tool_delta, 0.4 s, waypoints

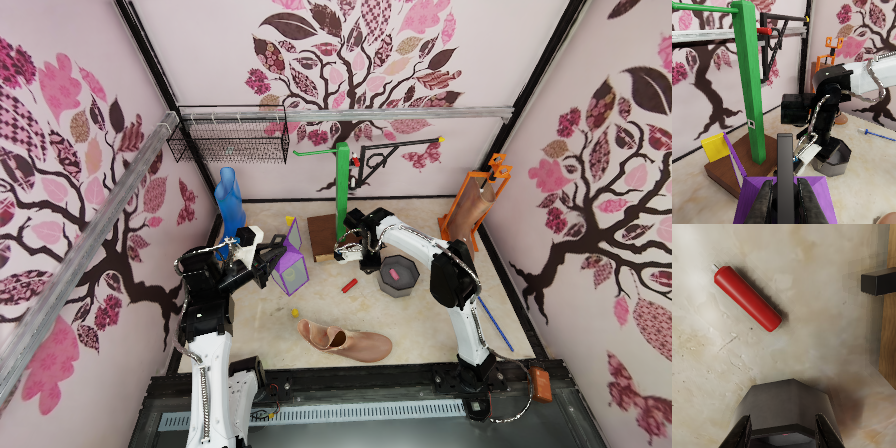R 112 814 480, 2 100 1, 1 -1 100, 38. L -137 549 375, 72 10 68, 69 -2 -72, 18. Camera 911, 0 77 64, 100 0 0

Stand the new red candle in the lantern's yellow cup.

R552473518499499432501 L497496500503499498482
